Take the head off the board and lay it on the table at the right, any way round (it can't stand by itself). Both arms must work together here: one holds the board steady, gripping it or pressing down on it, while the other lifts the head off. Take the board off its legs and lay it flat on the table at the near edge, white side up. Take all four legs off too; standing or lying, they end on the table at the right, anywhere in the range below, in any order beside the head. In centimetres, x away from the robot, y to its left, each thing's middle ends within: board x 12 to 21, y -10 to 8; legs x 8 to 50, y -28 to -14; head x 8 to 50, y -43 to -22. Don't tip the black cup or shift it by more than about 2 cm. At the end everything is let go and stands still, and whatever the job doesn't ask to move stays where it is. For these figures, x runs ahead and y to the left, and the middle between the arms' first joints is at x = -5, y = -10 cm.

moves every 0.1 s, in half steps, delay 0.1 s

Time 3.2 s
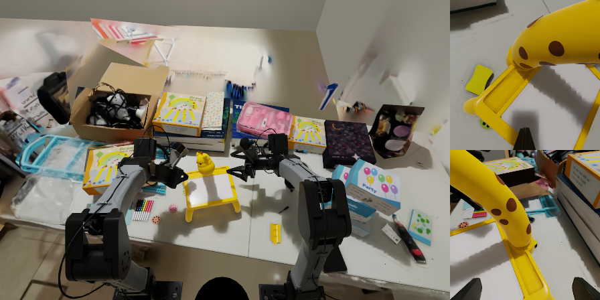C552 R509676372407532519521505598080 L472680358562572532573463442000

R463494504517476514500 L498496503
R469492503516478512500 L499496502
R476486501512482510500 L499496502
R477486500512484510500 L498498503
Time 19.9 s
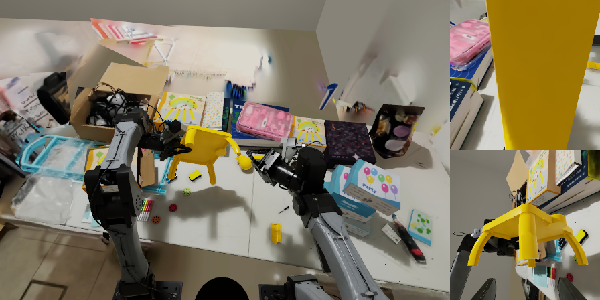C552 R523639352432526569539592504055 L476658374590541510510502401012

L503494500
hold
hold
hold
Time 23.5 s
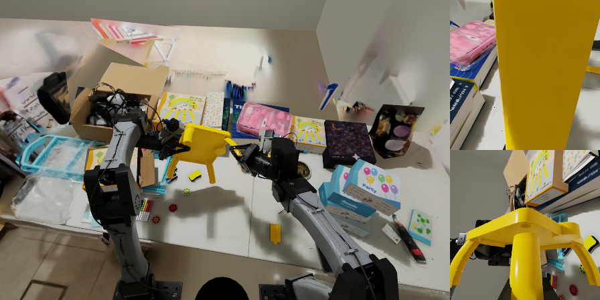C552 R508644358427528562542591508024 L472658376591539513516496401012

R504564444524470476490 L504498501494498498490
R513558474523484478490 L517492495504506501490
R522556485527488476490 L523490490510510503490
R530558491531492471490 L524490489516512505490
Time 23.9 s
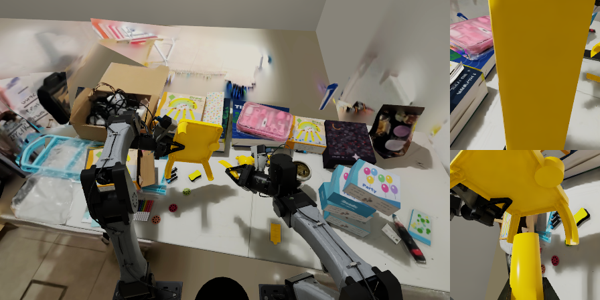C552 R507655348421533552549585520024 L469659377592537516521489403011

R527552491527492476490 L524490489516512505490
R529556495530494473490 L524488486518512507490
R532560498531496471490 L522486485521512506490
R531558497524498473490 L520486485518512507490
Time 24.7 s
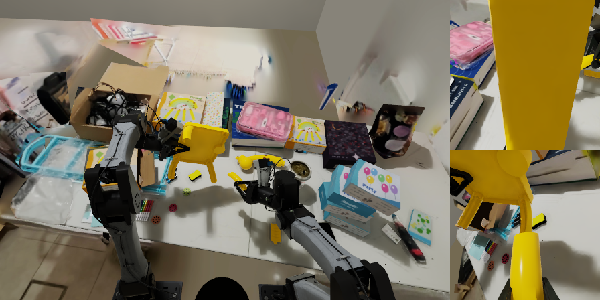C552 R516675348429539559568561541024 L474659376592537511514496401012

R536576500525498469490 L509484489512504504490
R531570499518500471490 L509484489511504506490
R534576496517500470490 L509484489511504506490
R536574500523498468490 L509484489511504506490
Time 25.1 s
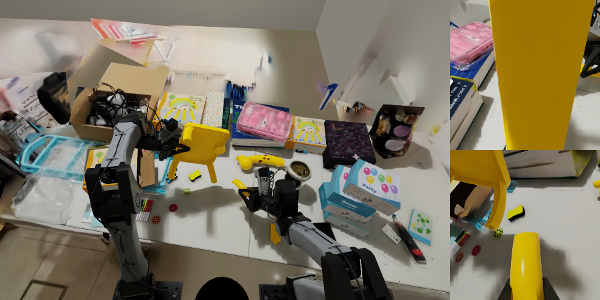C552 R521686349435541564575545548024 L474659375592537511513497401012

R532570498520498472490 L506484489509504505490
R531574494517498470490 L502490491507502503490
R527566496518500471490 L498498496
R525564494517500473490 L498506499
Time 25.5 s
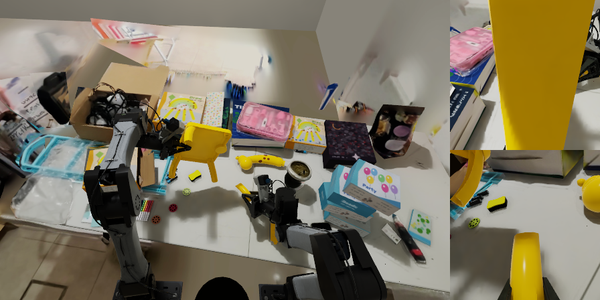C552 R525696349440541569580528553024 L475656374592537511512502401012

R519548492508500481490 L498508499
R513542493507500482490 L498506499
R510534498511500483490 L500504500
R509538495508500483490
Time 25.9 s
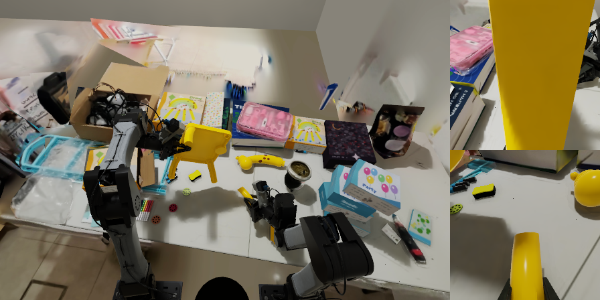C552 R528702350445541573583515554024 L475656374592538511511502401012

R507538491504500485490
R505530491506500487490
R502522491503498490490
R500524490500498490490
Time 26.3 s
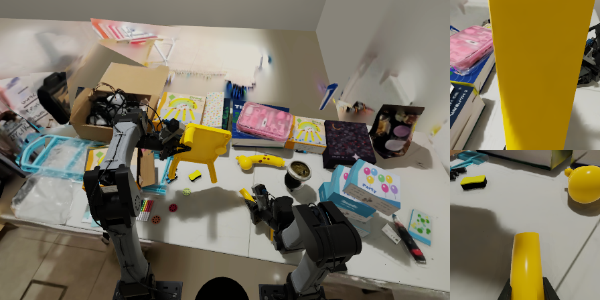C552 R529707350449541575584506554024 L475656374592538511511502401012

R499520492503498490490
R498522490505498491490
R498520490501498493523
R498518490498498496523
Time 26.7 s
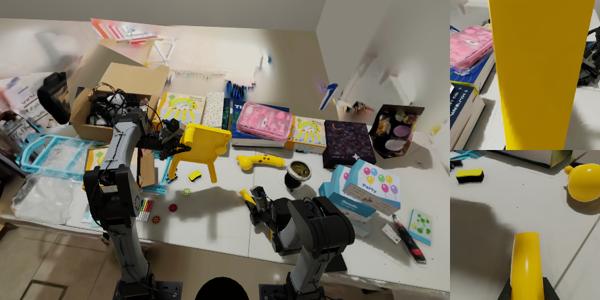C552 R530709350450541577584501554025 L475657374592538511511502401012

R498510490497498498519
R496510489
R496508489
R496508489
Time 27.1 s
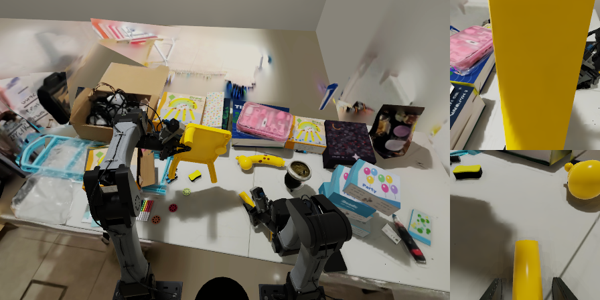C552 R530710350451541577584499554045 L475657374592538511511502401012

R496506492
R497504495
hold
hold
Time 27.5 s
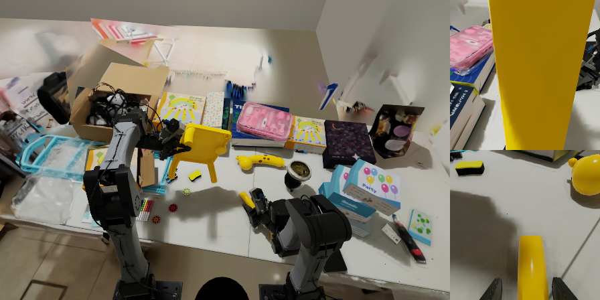C552 R529711349451543576584500555045 L475657374592538511511502401012

hold
R501488498
R504476495
R503444493
R503416493507502501500
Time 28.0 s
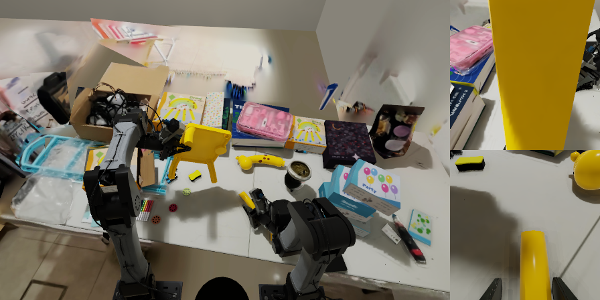C552 R530711347451546574584501555045 L475657374592538511511502401012

R486386499514506498509
R469378503517510495509
R451368517517516491505
R444356532520526491500
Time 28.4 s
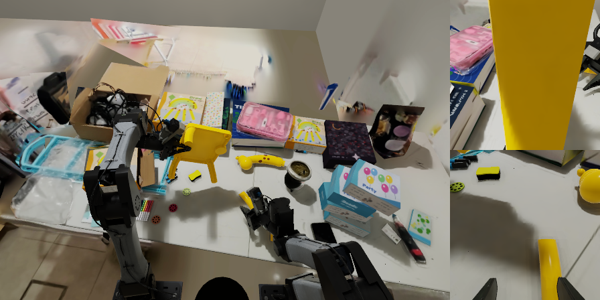C552 R525699342452550572583499556053 L475657374592538511511502401012

R441350535520534491500
R445352533519540489500
R449350531519542489500
R451346532520544491500
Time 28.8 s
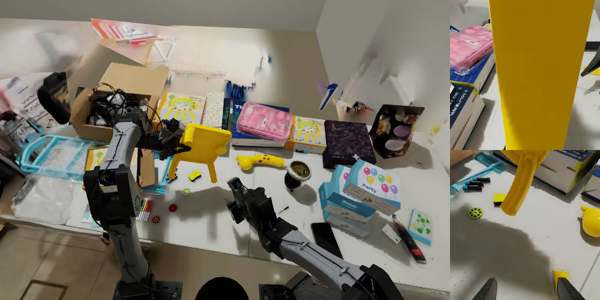C552 R511681342460552576584487553054 L475656374592538511511502401012

R449350531519544492500
R448360527517542491500
R447360524518542494500
R444356522519540495500
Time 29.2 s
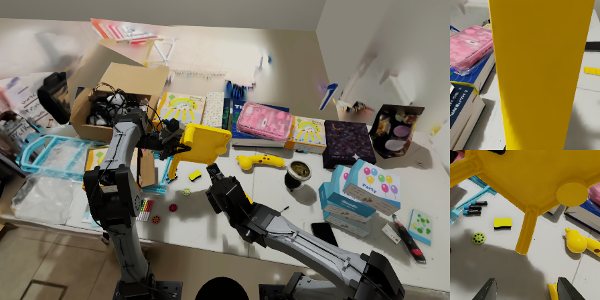C552 R499661344476552582587475541054 L475656374592538511511502401012

R444358522518538497500
R444362519520538498500
R448374517518534499500
R449382516519532502500
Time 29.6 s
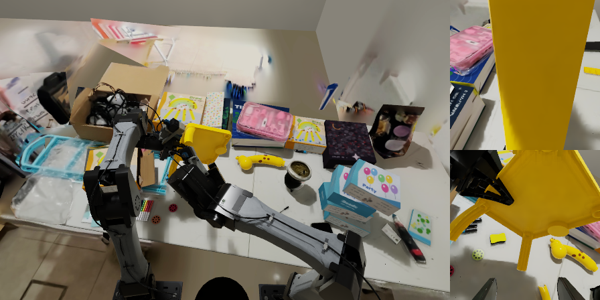C552 R487643344492551586588463530054 L475656374592538511511502401012

R458396515517528504500
R460404514518526507500
R471422520515524507500
R477434525515522507500
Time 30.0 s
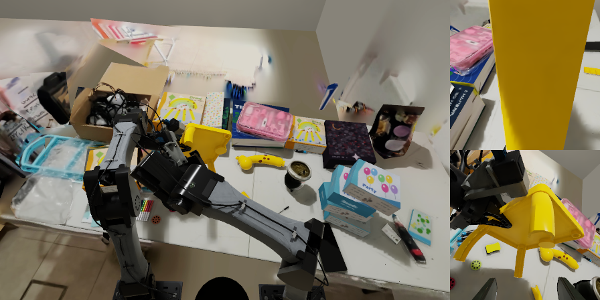C552 R479629345504548588588456520054 L475656374592538511511502401012

R488454528514518508500
R494466526514514508500
R504476521511512506500
R507480516509510505500
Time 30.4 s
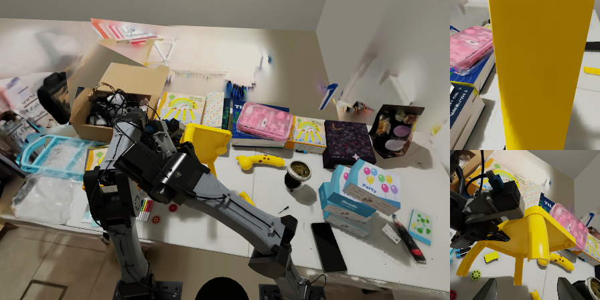C552 R475623348508545589589456514054 L475656374592538511511502401012

R507486513506508505500
R506490512506508505500
R504490511506508505500
R504492511505508504500
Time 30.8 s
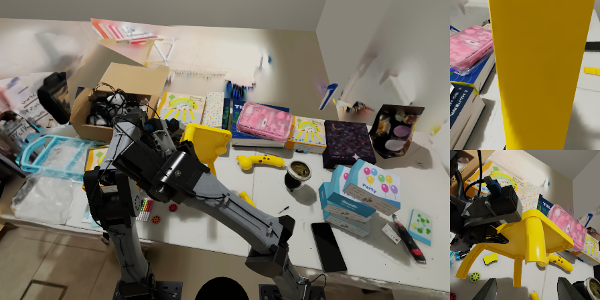C552 R475622348509544589589456513054 L475656374592538511511502401012

R505494509505506504500
R505496507503504502500
R506496505
R506496502
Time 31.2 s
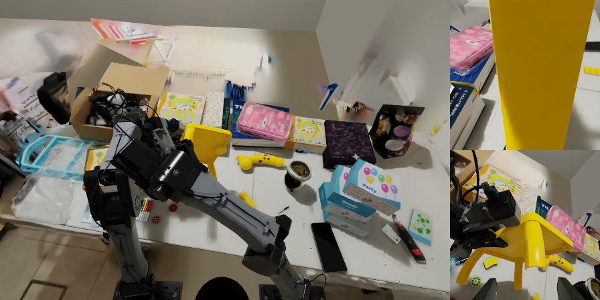C552 R475622349510543590590457510054 L475656374592538511511502401012

R504498501
hold
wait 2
R504498508500500503500
R508500519499500504500
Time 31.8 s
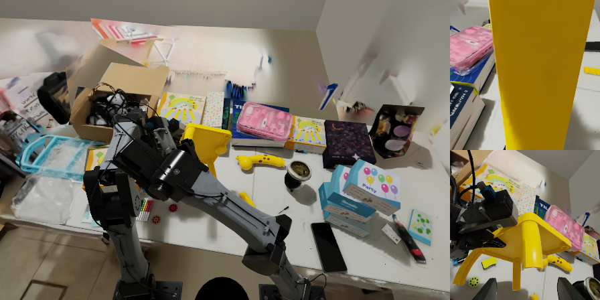C552 R475622349511542590590457509054 L475656374592538511511502401012

R514510537498500506500
R520514549495498506500
R521514550495496503500
R517516549494492501500
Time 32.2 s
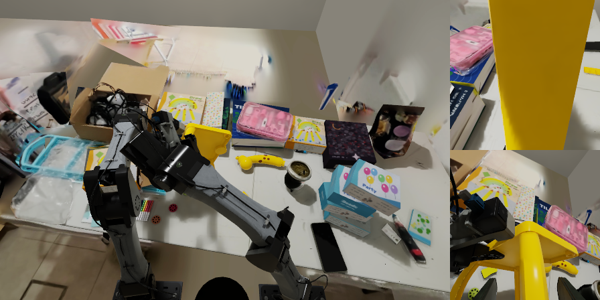C552 R477625358513542590592461505054 L475656374592538511511502401012

R508512532496490499500
R505510519494490498500
R500500503496490499460
R501492496497492500460
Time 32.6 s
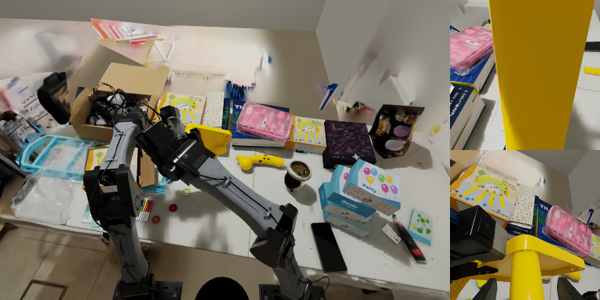C552 R479629365513543589592461506044 L475656374592538511511502401012

R501490493497492500466
R502488491499494502477
R500488490499492502477 L497502500497500500490
R498488486496492502477 L496502502496498499490
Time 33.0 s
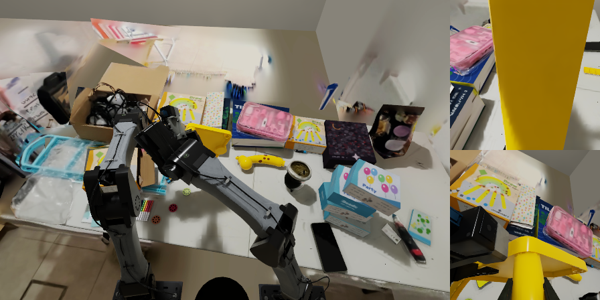C552 R478629366512543589592461507024 L475656374592538511511502401012

R493488479496490502490 L492506507493496499490
R487488472496488502490 L488510508487492500490
R483486466495486503490 L487514510481490498490
R480486458495484503490 L482518513475488496490
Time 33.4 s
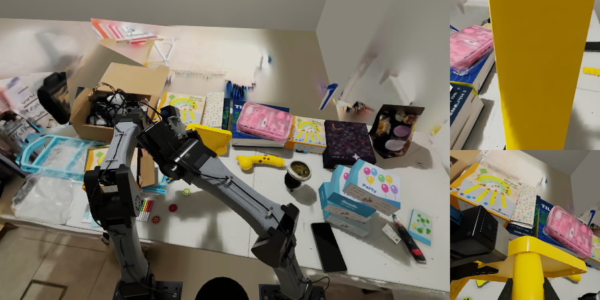C552 R479629365512544589591460508024 L476657374592538511511501401012

R474484449493482505490 L478522515470484496490
R471484441492478504490 L475526518465482495490
R470486422493478505490 L471528520463480496490
R472488403493478505490 L470530522460478496490
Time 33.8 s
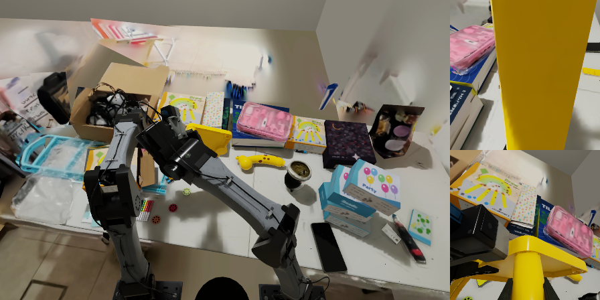C552 R479629365511544589592461508024 L476657374592538511511500401011

R483504389492480507490 L470530522461478494490
R493520384495482509490 L470524522465480493490
R519546428499494514490 L485512509483492496490
R540564463500504513490 L502502501497500498490
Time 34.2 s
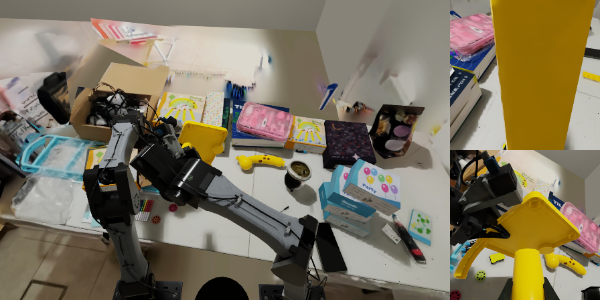C552 R477630349501547588591462519023 L473659376591539513519488402012

R538560474498506509490 L504500501503502500490
R537560476501506508490 L506496499507504501490
R540560476503508512490 L505494497512506502490
R547564473502508510490 L507492495516508502490
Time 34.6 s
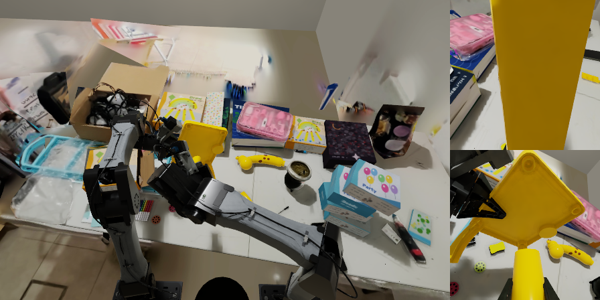C552 R484641345500547588593467517023 L473659376592538513519488403012

R550562473502508510490 L511488493519510502490
R550562473504508511490 L512486492519510502490
R550564473504508511490 L512484492519510502490
R533542481502508507490 L508484493516506502490
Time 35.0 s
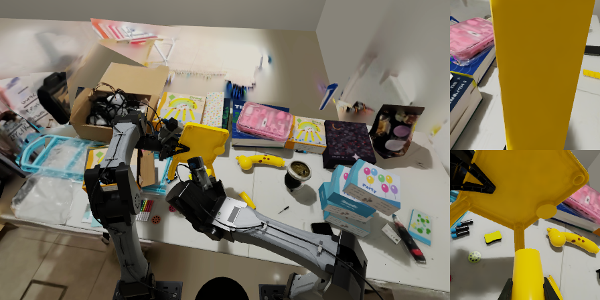C552 R493653340500547588595472515023 L474659375592538512515494401012

R533544481502508507490 L506482492513506503490
R536550480505508509490 L506482492512504502490
R547564473505508509490 L506480492512504502490
R533544481503506505490 L505480491509504502490
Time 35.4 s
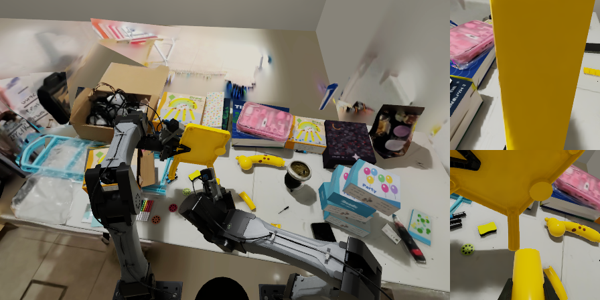C552 R499661337501546589596476511023 L475659375592538511513497401012

R532544479502506507490 L503480493509504502490
R533550478504506508490 L502480494510502500490
R545566472504508508490 L502480497512502502490
R531546481503506505490 L501480496509502502490
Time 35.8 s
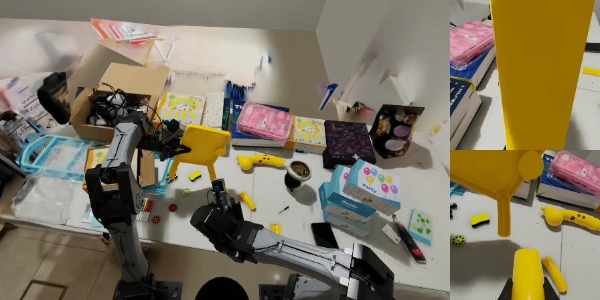C552 R506670334502545589597479509023 L475659375592538510512498401012

R533546481502506507490 L501482496509502502490
R535550479505506509490 L501486498507502501490
R547564473504508508490 L500490500
R533548481502506504490 L500492500
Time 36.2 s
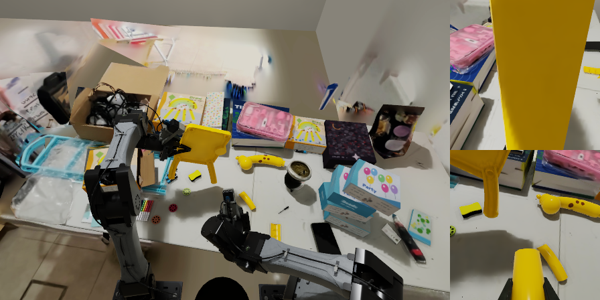C552 R512679331502544590598483506023 L475658374592538511511501401012

R533546481503506505490 L499494502
R535550479505506509490 L500494503
R547566473504508508490 L500496503
R533548481502506504490
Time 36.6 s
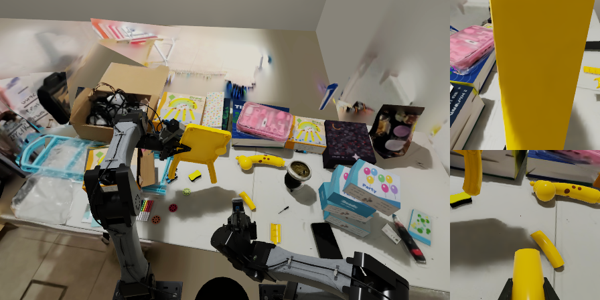C552 R518688328502544590599487504023 L475657374592538511511502401012

R529546483503506505490
R525546484505506509490
R533556481503508505490
R528548484500506500490
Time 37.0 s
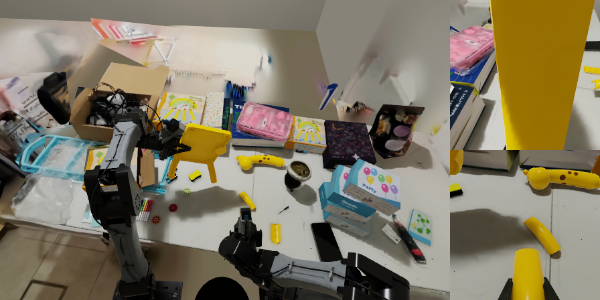C552 R523695325502542591600493501023 L475657374592538511511502401012

R519542489500506500490
R512536494502506501490
R511538493502506501490
R513534493
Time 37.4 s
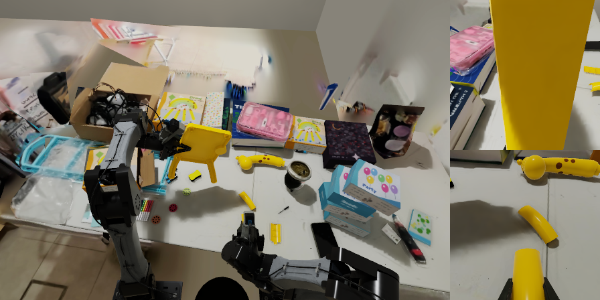C552 R525701324503542591600496499023 L475657374592538511511502401012

R512530492
R511522493500504497490
R509522495
R507520495502504501490
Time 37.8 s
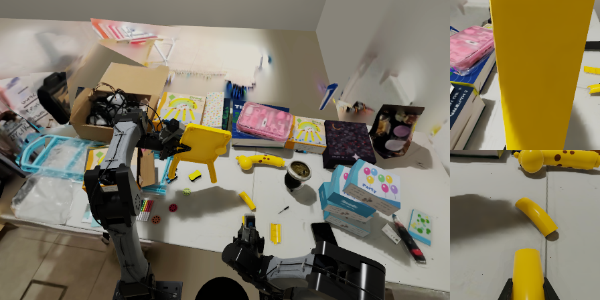C552 R525704324503542591600498498023 L475657374592538511511502401012

R509524495
R511520493501504496523
R509514495501502496523
R507510495502502497519
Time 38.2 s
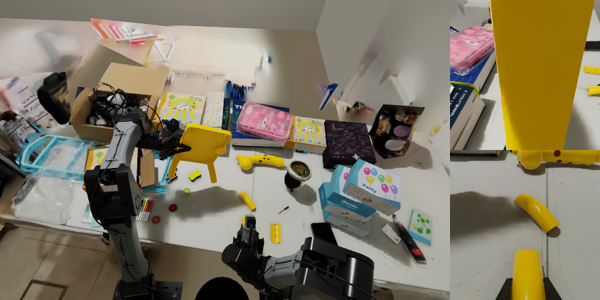C552 R526707324503542591600499497035 L475657374592538511511502401012

R507508495
R509510495499502494500
R509508495
R507508495
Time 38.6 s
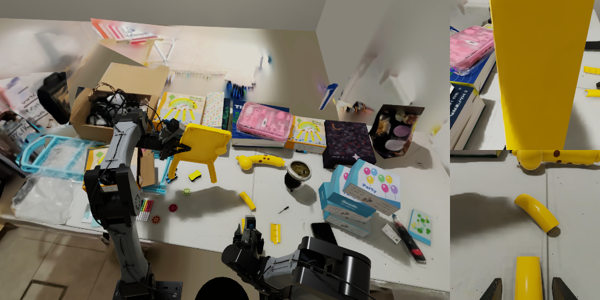C552 R526707324504541591600500496045 L475657374592538511511502401012

R505506497
R504504498
hold
hold
